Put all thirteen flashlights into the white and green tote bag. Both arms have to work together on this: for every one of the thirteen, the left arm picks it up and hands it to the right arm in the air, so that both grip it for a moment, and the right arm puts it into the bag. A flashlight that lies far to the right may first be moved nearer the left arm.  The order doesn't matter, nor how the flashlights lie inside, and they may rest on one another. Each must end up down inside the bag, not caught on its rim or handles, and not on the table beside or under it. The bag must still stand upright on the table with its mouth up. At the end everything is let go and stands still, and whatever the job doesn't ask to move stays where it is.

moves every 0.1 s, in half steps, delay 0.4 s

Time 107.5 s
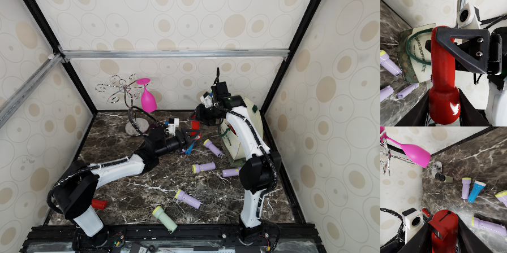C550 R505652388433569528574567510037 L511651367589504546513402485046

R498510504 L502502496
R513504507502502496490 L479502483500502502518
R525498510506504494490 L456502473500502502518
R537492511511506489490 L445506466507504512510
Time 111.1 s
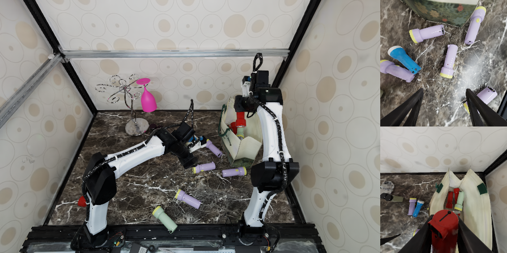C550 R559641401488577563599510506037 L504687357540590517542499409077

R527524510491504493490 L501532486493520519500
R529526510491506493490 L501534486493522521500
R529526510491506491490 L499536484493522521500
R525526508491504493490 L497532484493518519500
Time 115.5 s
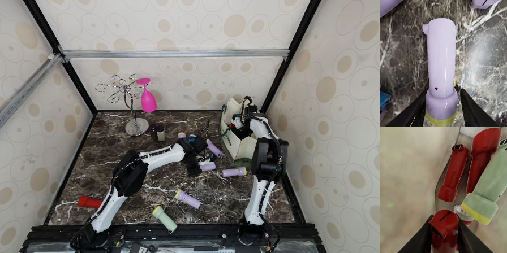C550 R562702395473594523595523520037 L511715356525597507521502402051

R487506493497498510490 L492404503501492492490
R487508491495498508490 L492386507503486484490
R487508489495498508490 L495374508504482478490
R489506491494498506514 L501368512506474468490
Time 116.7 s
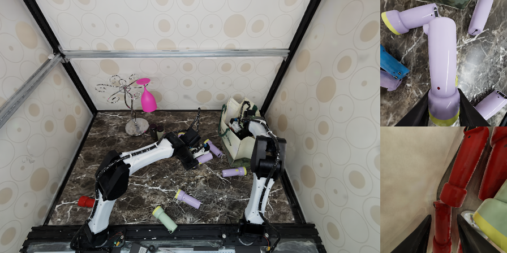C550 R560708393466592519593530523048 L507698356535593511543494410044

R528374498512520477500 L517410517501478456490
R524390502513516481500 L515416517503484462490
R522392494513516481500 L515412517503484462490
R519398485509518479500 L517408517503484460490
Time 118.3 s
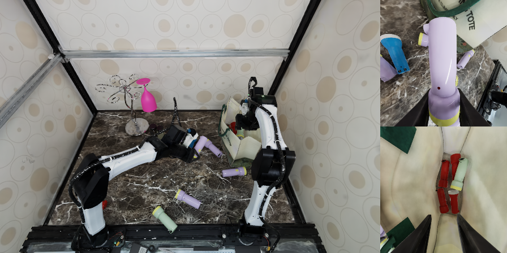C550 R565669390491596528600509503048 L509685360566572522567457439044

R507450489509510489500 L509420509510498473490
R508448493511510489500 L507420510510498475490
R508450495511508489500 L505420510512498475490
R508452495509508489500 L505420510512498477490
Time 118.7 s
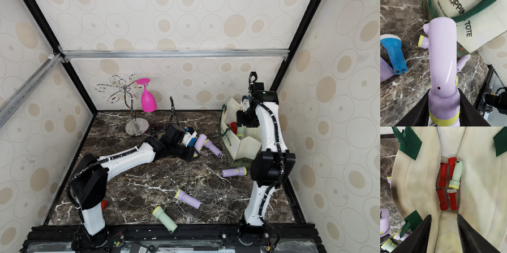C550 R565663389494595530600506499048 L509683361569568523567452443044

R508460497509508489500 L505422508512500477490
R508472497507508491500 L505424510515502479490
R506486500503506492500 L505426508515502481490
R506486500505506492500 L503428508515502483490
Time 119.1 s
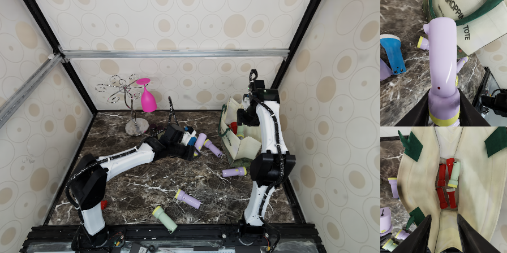C550 R565659388497595531600505497048 L510682361571566523566448446044

R506486502505506492500 L502428506515502483490
R506486504505506492500 L504436506513502483490
R506486504506504494500 L504456506509502489490
R506486504506502496500 L504484502504502496490
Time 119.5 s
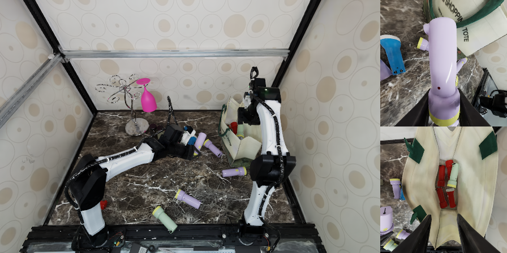C550 R565656388498595532600504496048 L510681361572565524566447446044

R504486502506502498500 L502506502
R502488502 L500508502
R500488502 L500508502
R498488502 L500508502
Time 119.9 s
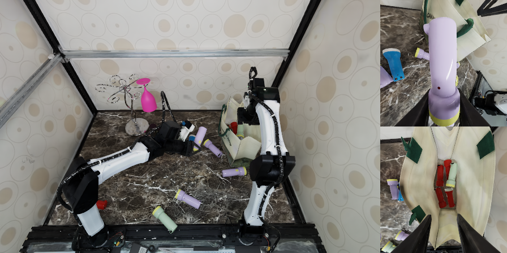C550 R566656388501595532600501495048 L510672362577557527561445443044

R498488502 L500508502
R498492500 L500508502
R498494498 L500508502
R498496498 L500508502
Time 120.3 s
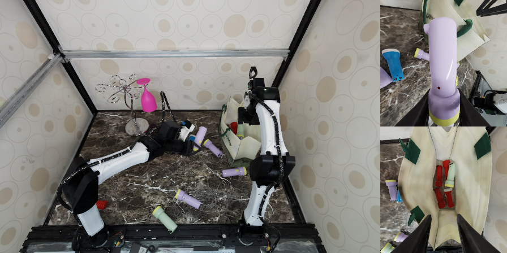C550 R566656388502594533600500494048 L510671362577557527561445442044

L500508500
L502506500
R500504500 L500506500
R500504500
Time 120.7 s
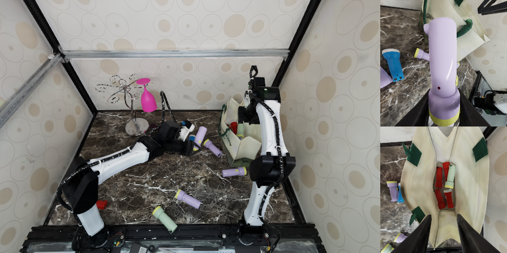C550 R566655388502594535600500494048 L510671362577557527561445442044

R500504500
R500504500
R500504500
R500504500
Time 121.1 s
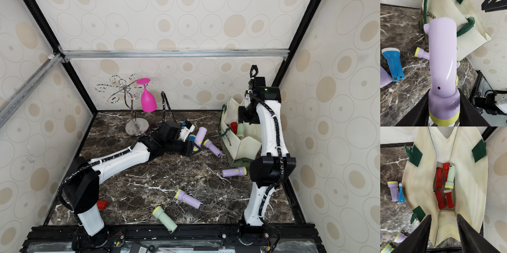C550 R566654388502594535600500494048 L510672362577558527561445443044

R500504500
R474498496499496510514 L502486504495494488490
R447492494498494522514 L503474508490488477490
R421484491496492532508 L503462510484484465490
R405480491497490540500 L501456508481482459490
R401488491493490543500 L500448504479482455490
R401500489489488545500 L502434502481484453490
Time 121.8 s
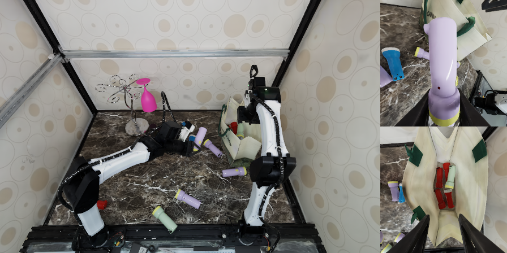C550 R565654388501594535600501494058 L510672362577557527561444444044

R399500491489490545500 L504420500482484449490
R399498491489490547500 L502414502484486447490
R397492493491490547500 L500414502482488447490
R397490495493488547500 L498418502482488447490
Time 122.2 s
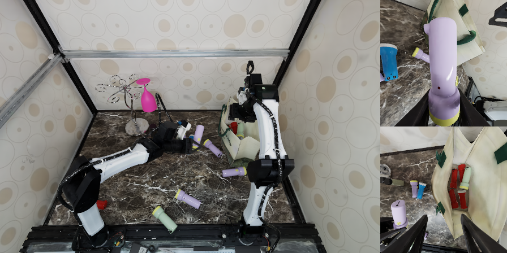C550 R552648387484591538598518500062 L511671365582549529557431456044

R398486497495488546500 L498420500480490447490
R397482495497490548500 L498420496480492447490
R398478497499490546500 L498416496480494447490
R398472497503490546500 L496416498480496447490
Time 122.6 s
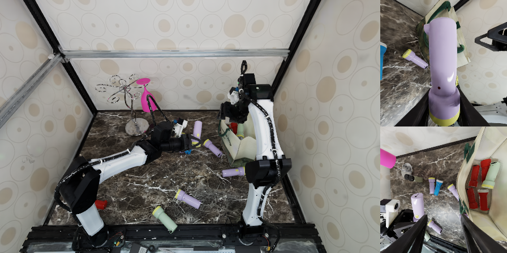C550 R538646385464587534593537504062 L511665367588535531545416468044

R426468501506494536500 L494432496487498459490
R436484508506496528500 L493450492494500472490
R445494514508498522500 L493468490497500482490
R447504516505498518500 L493480488499500488490
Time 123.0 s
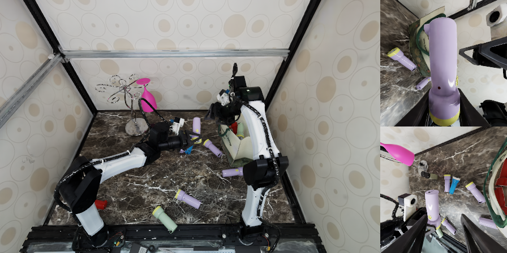C550 R523647384446579528583555506062 L512659368592520533528406481044

R459500511505496514500 L493486488499500492490
R467496512507498510500 L491488489500500494490
R475500514507498508500 L493486490
R475510510502498506500 L495480492504500496490
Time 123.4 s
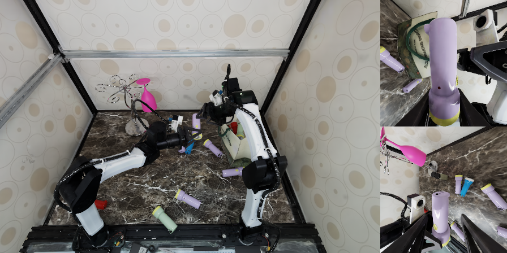C550 R514648385437573527577564508062 L512653369594510534516402485044

R477510510502498506500 L496478494506500496490
R481510509 L498484496
R481512511 L500496498
R481514511 L502506500
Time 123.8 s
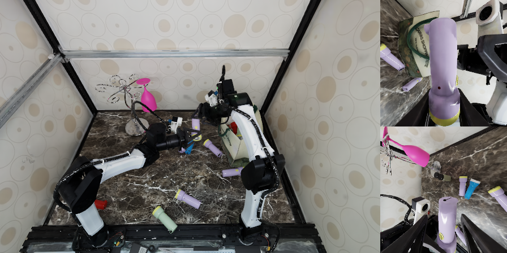C550 R509649386435570528575566509062 L512654368594510534515402488044

R481514509 L502510500
R487512509 L500508500
R493510509 L500510500
R495508508 L500508502
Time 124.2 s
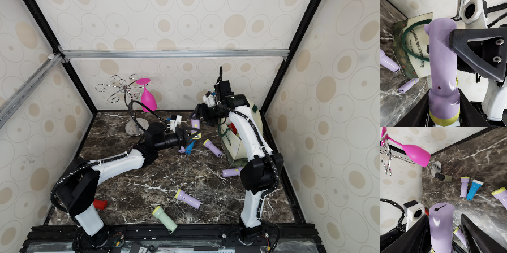C550 R507650387434569528574567510062 L511650368594506534512402485044

R496508506 L502506500
R496508506 L502504502
R496510506 L502504502
R496510504500500500460 L500504502
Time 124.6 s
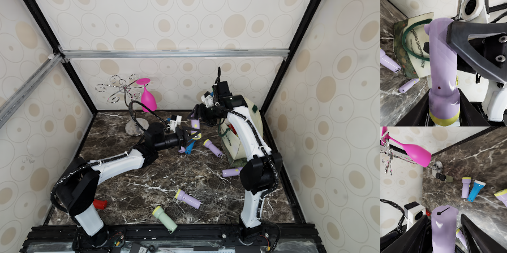C550 R506651387433569528573567510062 L511650367594507534512402485044

R496508502500500500460 L500504502
R498506502500500500478 L500504502
R498504502500500500486
R498502500500500500486
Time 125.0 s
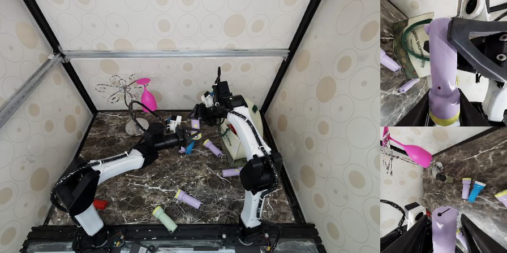C550 R505651388433568529573567511052 L511650367594507534513402485044

R500502500500500498486
hold
hold
hold
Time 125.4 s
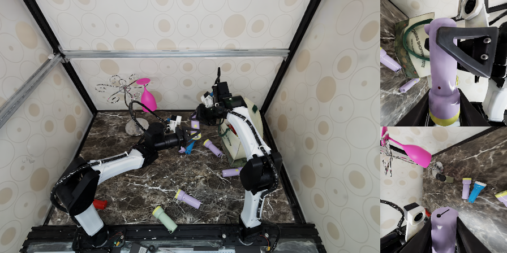C550 R505651388433568529573568510035 L511651368594507534513402485044

hold
L502502502500500500516
L502502502500500500516
L500502502500500500512
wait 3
R516490505506502498490 L477500492498500500518
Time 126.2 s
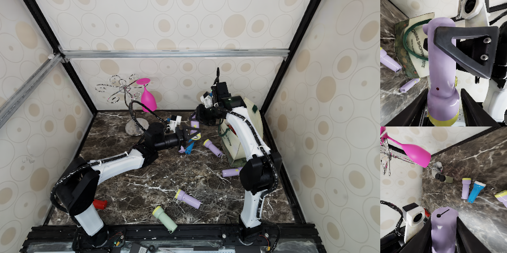C550 R505652388434569529574567511035 L511651368594507534513402485059

R533482508512504493490 L453500481498500500518
R549472513517508489490 L433508465490502507510
R561464516521510487490 L424510451487502511500
R565454514527512484490 L434518438477504520500
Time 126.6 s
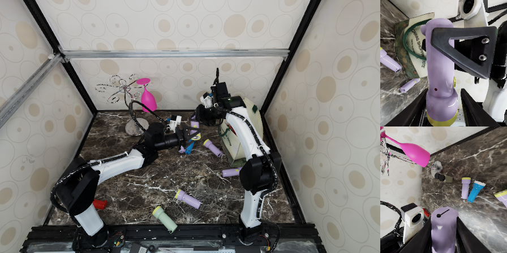C550 R505652388434569529574566510035 L511651368594507534513402485063

R565444510529510484490 L445540430468504526500
R567436507531510484490 L453568425456502535500
R569434505533510484490 L453588425451500542500
R569438507531510482490 L453596425447498544500
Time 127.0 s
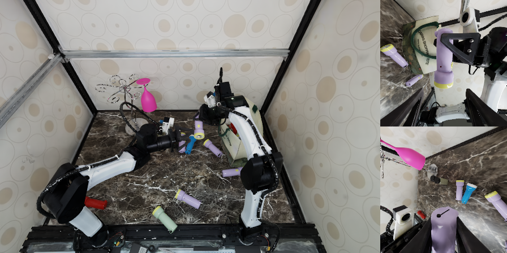C550 R511653391439572533578562510035 L502651364593511535516402488077

R569440507531510482490 L451598423447496546500
R569446507529510480490 L450594419447494546500
R571448509527510480490 L448588419449492546500
R571448509527510478490 L446580422451490545500
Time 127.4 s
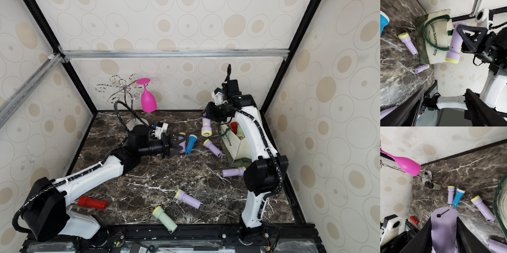C550 R520650393447573543583554512035 L495653355591527532528404502077

R571448509525508478490 L444572422451486545500
R571452505522508476490 L443564424453484545500
R573454505520508477490 L441562424455482545500
R573464505516508475490 L438562422455480547500
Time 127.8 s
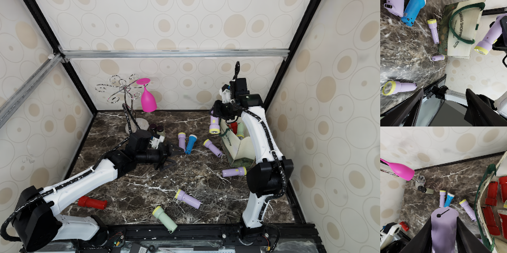C550 R530648396456574551589545512035 L490664345583550524546414523077

R573468505512508475490 L438562422455480547500
R571476507508508473490 L436562422457478549500
R571490509504508474490 L432560422459476549500
R571508513498508472490 L432560422459476551500
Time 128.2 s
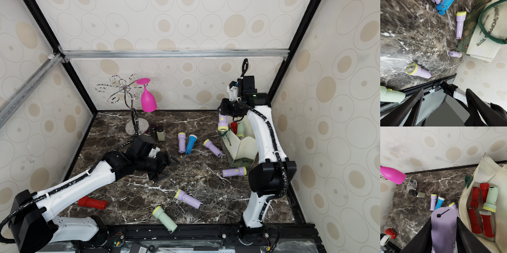C550 R540645398466575557593534511035 L484672335570570516560431540077

R571518513494508472490 L430560423459474551500
R553510508496506478490 L442544444471478540500
R548506505499506480490 L444544448473480540500
R544500503499506482490 L446544450475480540500
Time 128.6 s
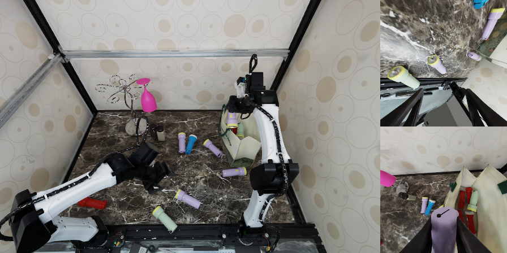C550 R550642399477575562597523509035 L479680324554584506569452554077

R547498507501506482490 L446546446473482540500
R538498505501506486490 L453538457478484534500
R534502504499504488490 L453534463480484531500
R530500504499504490490 L453532463482486531500
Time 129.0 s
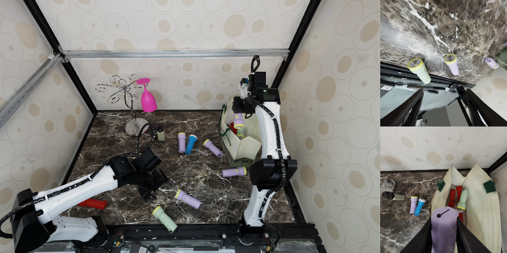C550 R557645401486579559599513506035 L474685317541591499571469564077

R528498506499504490490 L455532461482488531500
R526500504499504490490 L455532463484488529500
R526498502501504490490 L456530467484488529500
R526498502501504492490 L456530467486488529500
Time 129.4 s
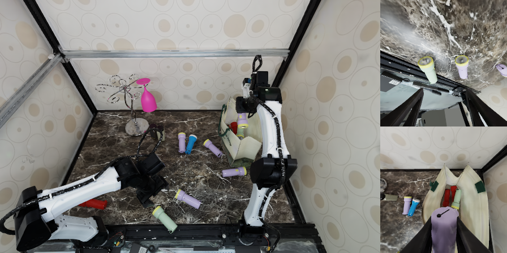C550 R562645402491580559600507505035 L471688313532594494570481569077

R526496502501506492490 L453530465484490529500
R524498502501506492490 L454528467486490527500
R518496503502504494490 L456526471486490525500
R514496503 L458526475488492523500
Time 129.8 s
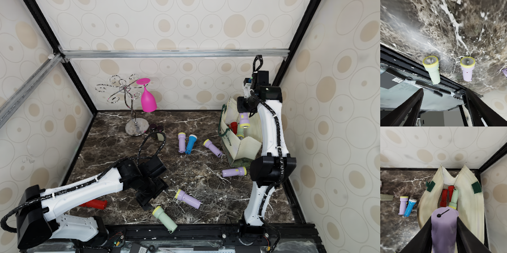C550 R564646402494581558600504505035 L470689310528596492569486571077

R514496503 L458524475490494523500
R512494503 L460524477489494521500
R512494503 L460524477489494521500
R510494501 L460522477489494521500
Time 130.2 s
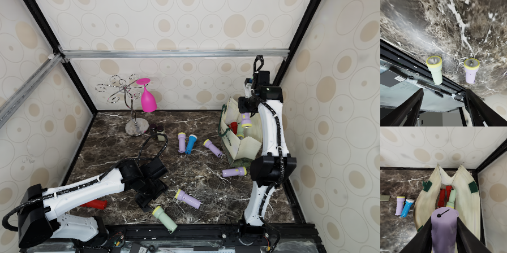C550 R566646403496581558600502504035 L470690309525596490568490573077

R506496502 L464518478491496519500
R502498500 L475512486493498515500
R500498502 L485506491497498508500
L492504497
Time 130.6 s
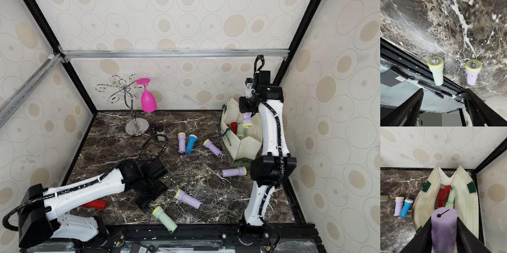C550 R567646403498581558600501503035 L468691308522597489567493574077

hold
hold
hold
L502498502
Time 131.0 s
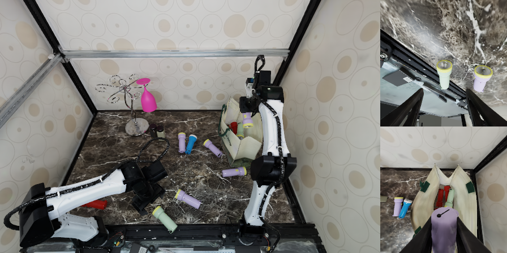C550 R567646403498581558600500503035 L465693306516598486566500575077

hold
L502498502
L502498502
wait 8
R496524494494500502490 L508520497
R489546491488498505490 L512544495
R485572487483496509490 L515566491
R481574481481494509490 L520578493500498498500
R479566483485494513490 L526580496
